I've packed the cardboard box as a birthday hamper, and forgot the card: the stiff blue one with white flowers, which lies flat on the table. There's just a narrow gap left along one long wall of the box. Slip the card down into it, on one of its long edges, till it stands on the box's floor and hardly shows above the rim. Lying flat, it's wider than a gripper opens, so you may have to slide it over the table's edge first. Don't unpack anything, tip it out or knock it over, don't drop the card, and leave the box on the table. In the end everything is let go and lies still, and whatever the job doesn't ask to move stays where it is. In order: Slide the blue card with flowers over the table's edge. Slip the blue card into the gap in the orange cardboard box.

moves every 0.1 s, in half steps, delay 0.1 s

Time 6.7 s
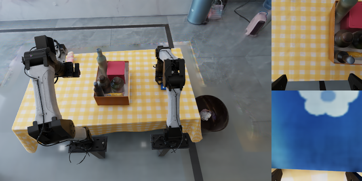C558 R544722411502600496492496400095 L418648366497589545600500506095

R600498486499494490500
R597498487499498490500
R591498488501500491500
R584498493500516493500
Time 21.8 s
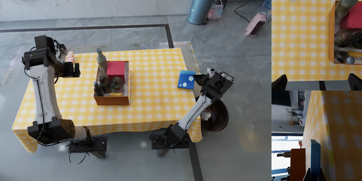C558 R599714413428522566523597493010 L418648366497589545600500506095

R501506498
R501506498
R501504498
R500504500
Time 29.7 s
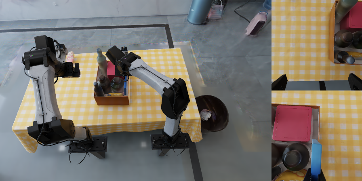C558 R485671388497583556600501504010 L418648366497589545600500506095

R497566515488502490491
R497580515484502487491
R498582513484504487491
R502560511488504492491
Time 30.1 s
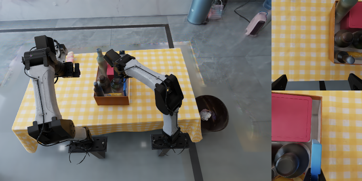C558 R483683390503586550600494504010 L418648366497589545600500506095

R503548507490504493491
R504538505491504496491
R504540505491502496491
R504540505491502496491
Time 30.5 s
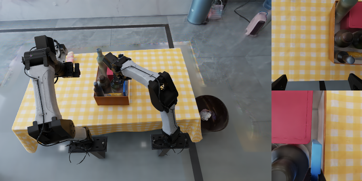C558 R482689391506588547600491504010 L418648366497589545600500506095

R505528503492502497491
R506522502494502498491
R506520502494502498491
R504522501494502498491
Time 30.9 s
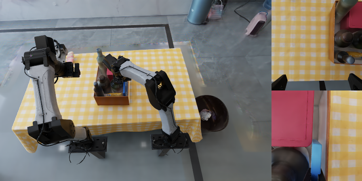C558 R482692392508589545599490504010 L418648366497589545600500506095

R504528501492502497491
R506524499492502497491
R506520499494502498491
R506518499494502498491
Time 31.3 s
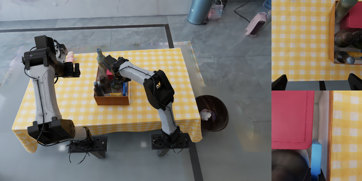C558 R482695392509589544599488503010 L418648366497589545600500506095

R506514499
R506514499
R504512498
R504510498
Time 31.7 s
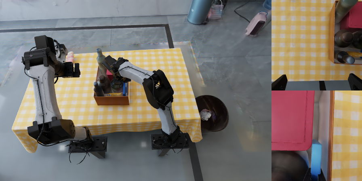C558 R482696392510590543599488503010 L418648366497589545600500506094

R504508498
R506508499
R504508498
R504506498
R504504498
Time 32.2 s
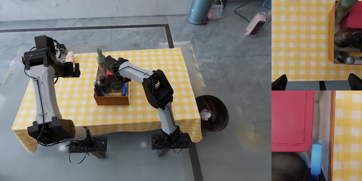C558 R482697392510590542599488503010 L418648366497589545600500506094

R504500498
R504500498
R504500498
R504500498
R503500499
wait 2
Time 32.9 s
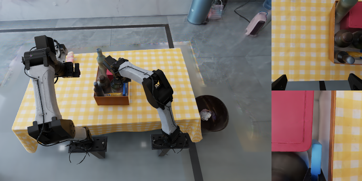C558 R482697392510591541599488503010 L418648366497589545600500506094

hold
hold
R502498501500500500514
R502498501500500500506
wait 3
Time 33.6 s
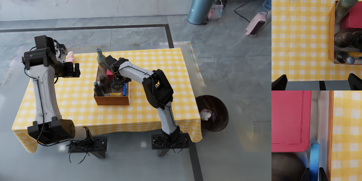C558 R483697392510591541599487503015 L418648366497589545600500506094

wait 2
R498488499503500502500
R498476499506500506500
R497446501512500510500
R500418500516500515500
R500382488524498523504
R503362478527496527500
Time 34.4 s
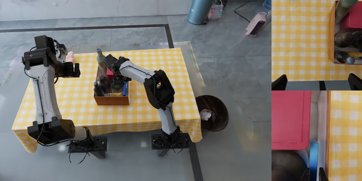C558 R482690392506589545600492502016 L418648366497589545600500506094

R505370456524492525510
R507394438520488520508
R502442442511488512540
R501476455504490505540
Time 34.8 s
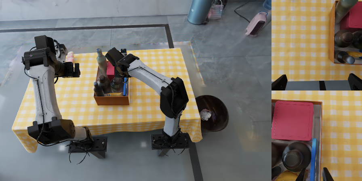C558 R483670385493582557600505506043 L418648366497589545600500506094

R500496471502494501523
R502502475
R501498472502494501500
R504490476
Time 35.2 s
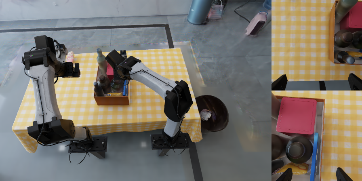C558 R483671382492583556600504508066 L418648366497589545600500506094

R504486483
R502488489
R501494491
R501494491
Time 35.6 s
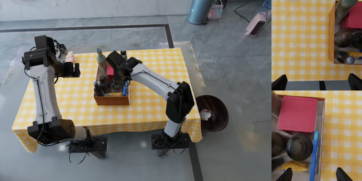C558 R484670381491582556600505508066 L418648366497589545600500506094

R501494491
R500494493
R498494496
R498496499
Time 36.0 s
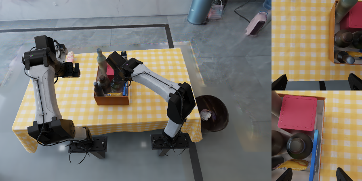C558 R484670380490582557599505509066 L418648366497589545600500506094

hold
hold
hold
hold
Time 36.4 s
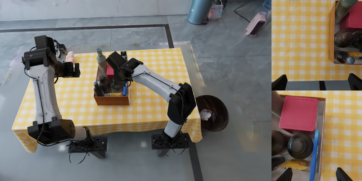C558 R484669380490582557599506509066 L418648366497589545600500506094

hold
hold
hold
hold
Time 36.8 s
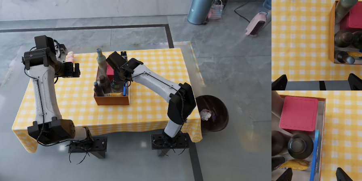C558 R484669380490582557599506509066 L418648366497589545600500506094

hold
hold
hold
hold
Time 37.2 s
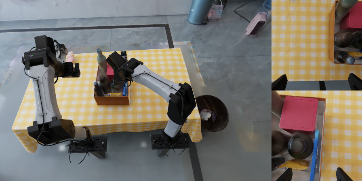C558 R484669380490582557599506509066 L418648366497589545600500506094

hold
hold
hold
hold
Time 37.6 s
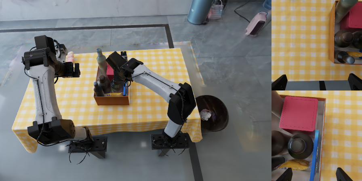C558 R484669380490582557599506509066 L418648366497589545600500506094

done
